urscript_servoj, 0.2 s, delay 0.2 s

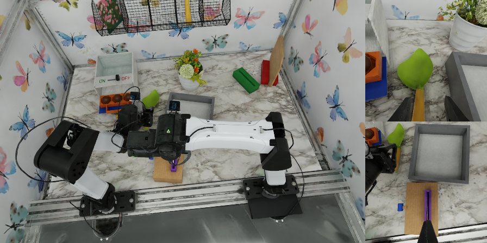R joints 82 110 112 -89 34 92, 140 37 236, 56 -4 -83, -16 -98 -6, 0. L joints -26 92 25 40 -4 -13, 360 147 90, 84 -32 -45, -28 -95 15, 45. Camera -170 22 860, 51 -3 -86, -9 -100 -3
servoj([1.4311, 1.9255, 1.9461, -1.5609, 0.5972, 1.6019]) # right
rq_move(255) # right
servoj([-0.4559, 1.6123, 0.4437, 0.6966, -0.0740, -0.2234]) # left
rq_move(135) # left

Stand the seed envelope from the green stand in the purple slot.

servoj([1.4273, 1.9251, 1.9170, -1.5264, 0.5969, 1.5973]) # right
rq_move(133) # left
